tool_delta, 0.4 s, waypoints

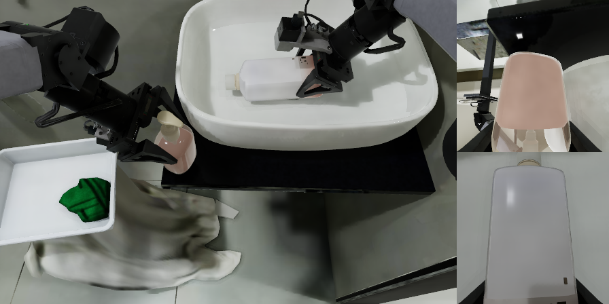R 130 466 429, -55 83 6, 0 -7 100, 69. L -99 451 279, 70 72 -7, 16 -6 99, 68. Camera 554, -2 87 49, 100 2 0

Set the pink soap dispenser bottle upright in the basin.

R514486504508509501490 L512493508501498491490
